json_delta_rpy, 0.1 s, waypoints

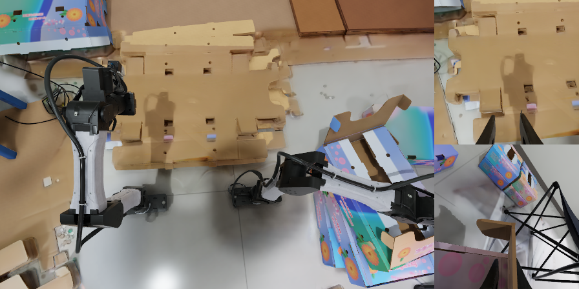R -159 -709 334, -16 -91 -39, -68 -18 71, 14. L 279 201 343, 63 -7 -78, -10 -99 0, 25. Camera -151 -29 1017, 36 -6 -93, -8 -100 3

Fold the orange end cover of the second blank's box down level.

{"right": {"position": {"x": 5.3, "y": 15.6, "z": 2.0}, "rotation": {"roll": -1.5, "pitch": 8.3, "yaw": -1.6}, "grip": 0.22}, "left": {"position": {"x": 0.0, "y": 0.1, "z": -0.3}, "rotation": {"roll": 0.0, "pitch": -0.2, "yaw": 0.0}, "grip": 0.28}}
